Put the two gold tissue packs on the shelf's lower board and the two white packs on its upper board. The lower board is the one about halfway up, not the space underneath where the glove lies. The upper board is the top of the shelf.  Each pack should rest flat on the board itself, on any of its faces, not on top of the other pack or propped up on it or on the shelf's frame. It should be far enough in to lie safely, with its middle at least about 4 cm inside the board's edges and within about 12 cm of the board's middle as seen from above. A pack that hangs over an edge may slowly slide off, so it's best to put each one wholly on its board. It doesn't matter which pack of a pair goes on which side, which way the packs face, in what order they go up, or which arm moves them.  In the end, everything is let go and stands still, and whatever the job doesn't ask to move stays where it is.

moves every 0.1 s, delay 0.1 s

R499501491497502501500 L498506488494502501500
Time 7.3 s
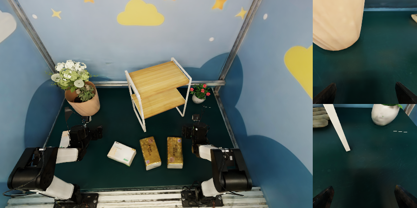C552 R560714374508556583600495494091 L409717374503548588600497498092

R498502482495505501500 L497512477488504502500
R493489467497508502500 L488499460488507501500
R488476456501511501500 L479485449490509501500
R482470445506512500500 L466480440493508501500
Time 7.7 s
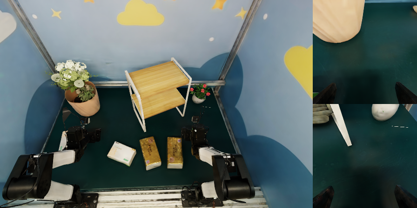C552 R558712369508557581600496492091 L405716367504554584600497497092

R480474438508513498500 L463486437494508500500
R482487436508513497500 L462501439492504500500
R487495439508513497500 L466509444492502499500
R495499445509513497500 L478510460494502498500
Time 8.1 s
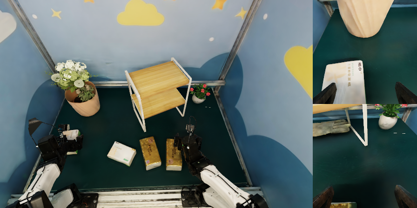C552 R544701351506546588600499493091 L387707350497554584600500503092

R499499450510513498500 L487507473496502498500
R500499456510511498500 L500505486498504498500
R499497462511508499500 L506502494500505499500
R502495470511507499500 L506499498501505500500
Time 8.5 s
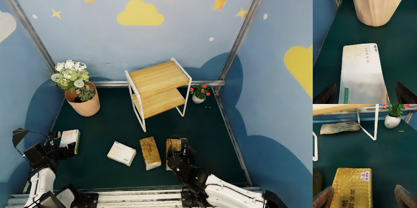C552 R534702334503540591600501497091 L380709342496558582600498506092

R502490478511506500500 L505498499501504500500
R503486486511506502500 L504499499501503500500
R502485489511505502500 L504499499
R501486492510504501500 L503498499
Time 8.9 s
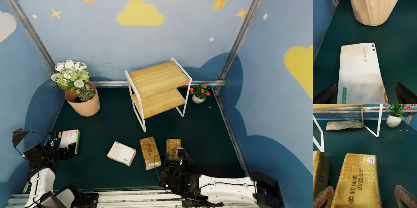C552 R531704325502537593600499498091 L381709341498557582600498504092

R498486493509502499500 L502499499
R500486497508502500500
R503487500507502500500
R505486502507502501500
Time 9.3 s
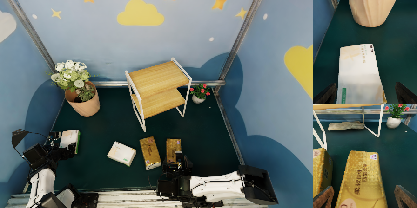C552 R529704323503535594600498498091 L381708341499557582600499502092

R504487502506501499500
R503487502506501499500
R503487502506500498500
R502489502505500499500
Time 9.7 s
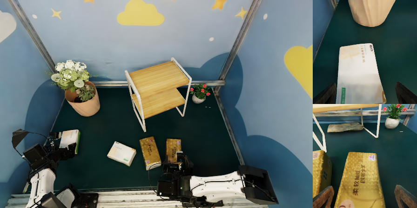C552 R530703323504533594600499497091 L382708341499557582600498502092

R501492502504500499500
R501496501
hold
hold
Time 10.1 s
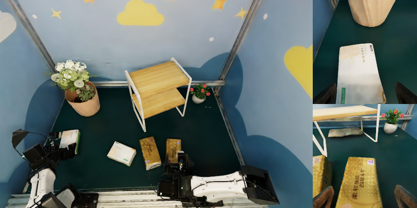C552 R530700323504529596600500496091 L382708341499557582600498502092

hold
hold
R499503498499501502500
R498504496499502504500
R493508495499501504500
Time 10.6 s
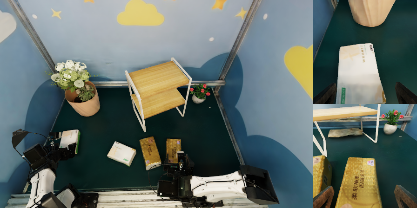C552 R530700323504529596600499496091 L382708341499557582600498502092

R489511494499500503500
R492515495500500503500
R495515497500500504500
R496517499500501507500
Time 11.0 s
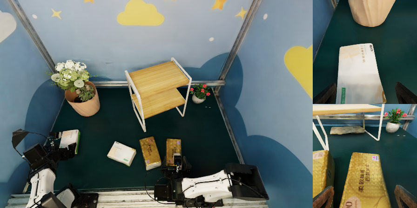C552 R527704321503529596600497498091 L382708341499557582600498502092

R497519500500501509500
R499526500500501507500
R499531500500501506500
R500537499498501506500
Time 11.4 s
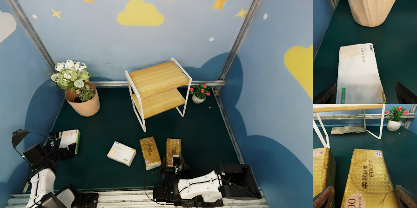C552 R526707322503525597600498498091 L382708341499557582600498502092

R500544498494501508500
R502543497492502508500
R506535498494501503500
R506524498495501502500
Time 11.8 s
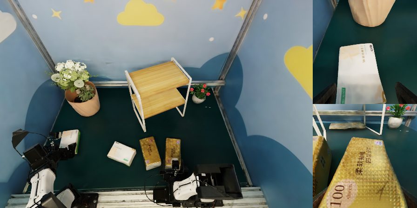C552 R526717322503525597600497498091 L382708341499557582600498502092

R506515498495501502500
R504510498495501503464
R505510498495501501464
R505509498496501501477
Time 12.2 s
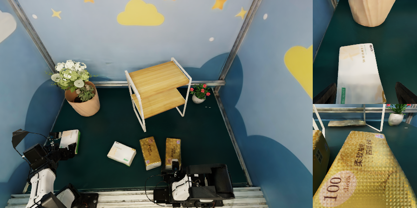C552 R527720322503525597600498498077 L382708341499557582600498502092

R506509498496501501480
R512502498495501495480
R519494498495502490480
R513482500495499489490
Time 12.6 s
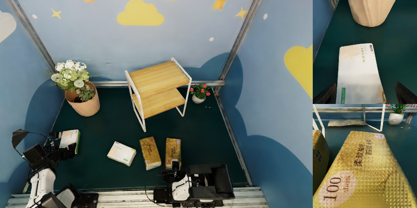C552 R527720321503526596600498498076 L382708341499557582600498502092

R505472502496497489490
R500465507498495492490
R502464512498495493490
R502466515499494493490
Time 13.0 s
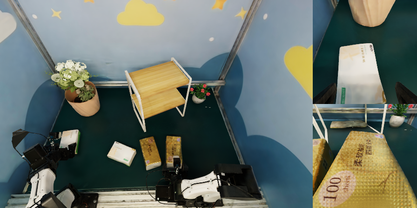C552 R527711322500530595600499500076 L382708341499557582600498502092

R500469516499492492490
R495473518499488491490
R489472520499485492490
R488467524500481496490
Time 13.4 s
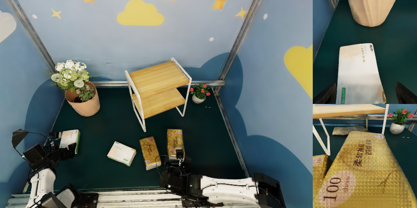C552 R529699328496532595600497505076 L382708341499557582600498502092

R487462527502477499490
R490458529504476502490
R489454529507475504490
R488450528510474506490
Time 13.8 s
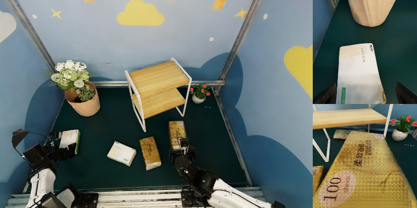C552 R534693337490534593599495512076 L382708341499557582600498502092

R487443527513474508490
R489438526516476509490
R491436525517477508490
R496441523517483507490
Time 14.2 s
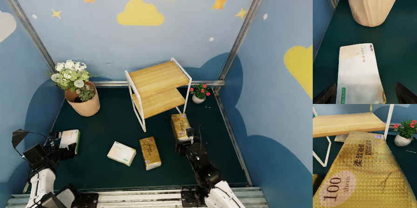C552 R539687345481536592598498521076 L382708341499557582600498502092

R501446520516488505490
R495452513516490504490
R489456508516490503490
R487459505516491503490
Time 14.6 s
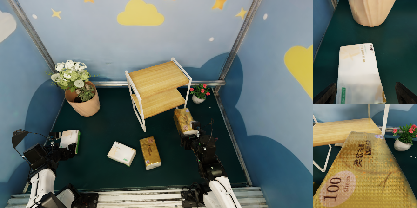C552 R543683350477535591597501524076 L382708341499557582600498502092

R489461505516493503490
R491460505516494503490
R492460506516495502490
R493463505515496502490
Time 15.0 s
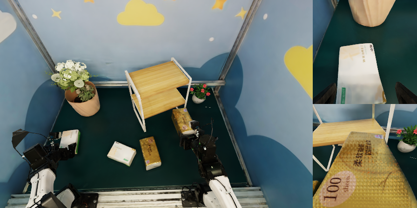C552 R542682350473534590596502528076 L382708341499557582600498502092

R496468505513497502490
R498477504510498502490
R499487503506499501490
R500493502503500500490
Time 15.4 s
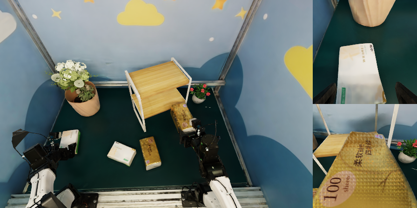C552 R540675352469524592595500532075 L382708341499557582600498502092

R500498501
hold
R500502500
R501503500
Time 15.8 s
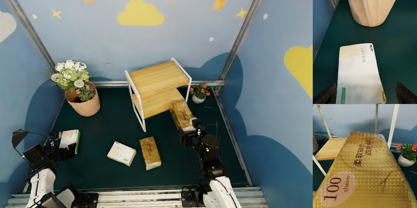C552 R540673352469521593595500532075 L382708341499557582600498502092

R501503500
R501503500
R501503500
R501503500
R501502500
R501502500
R501502500
R501502500
R501502500
hold
R498492510503501501490
R496483521508502502490
R491483539507502502490
R485486551506501502490
R482486557505500502490
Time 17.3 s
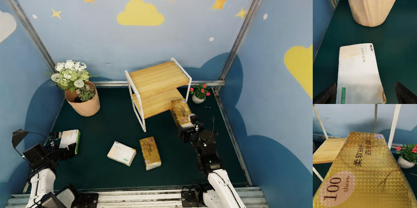C552 R539674359470523593595499531075 L382708341499557582600498502092

R481484558506500502490
R482478558508500503490
R481477559508500503490
R483484552507500503490
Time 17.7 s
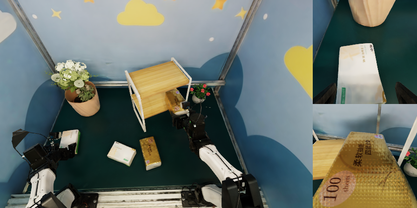C552 R533676379471527592595498531075 L382708341499557582600498502092

R484490544506500503490
R487497535504500503490
R488500531503500503490
R490501524503500503490
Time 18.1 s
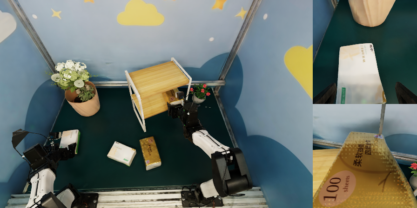C552 R528676393470525592595498531075 L382708341499557582600498502092

R492501519504500503490
R493503512503500503490
R495504509502500503490
R495504506
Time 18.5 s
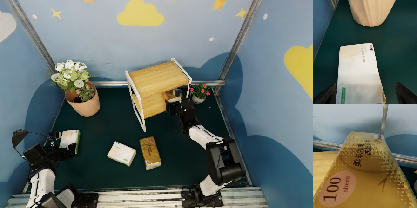C552 R526678399471524593595498531075 L382708341499557582600498502092

R496503505
R496503503500500502514
R497504502
R497505500500500502515
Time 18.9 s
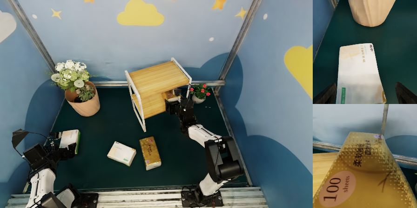C552 R526677400471522593595498531082 L382708341499557582600498502092

R498510498
R498514497497500501500
R498516496496500501500
R500516492495500501500
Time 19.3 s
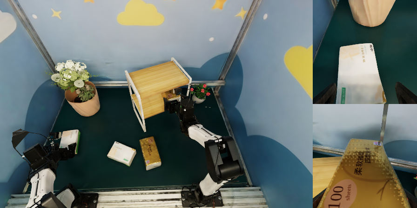C552 R526675401470519594595498531091 L382708341499557582600498502092

R501516487494500501500
R504514478494500501500
R506511470493499500500
R509506463493500500500
R511505459492500500500
R511511451492504500500
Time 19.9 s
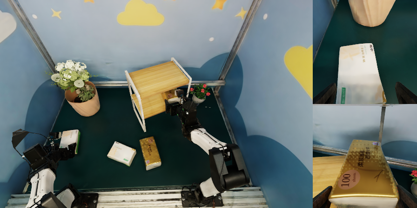C552 R527671394470518594595498530091 L382708341499557582600498502092

R511517446492508500500
R498531437491510500500
R486541431490510500500
R478552429489510500500
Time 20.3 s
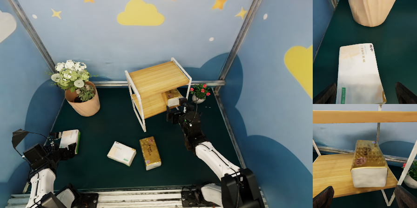C552 R527668377474516595596498527091 L382708341499557582600498502092

R480556431489511500500
R482558434490512500500
R483558435490513500500
R483559435491511499500
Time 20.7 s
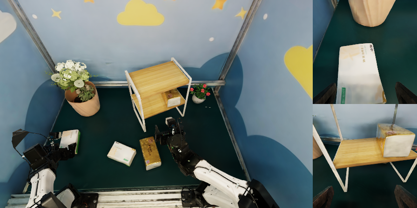C552 R512679352472520594596502529091 L382708341499557582600498502092

R483558436492510498500
R487557444493507494500
R490552452495505492500
R499537468498505493500
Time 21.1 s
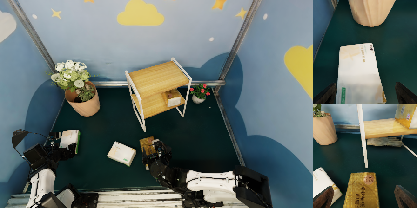C552 R498692330468527591595504532091 L382708341499557582600498502092

R502525479500504494500
R507514491500505496500
R510510497500504496500
R513510500500504494500
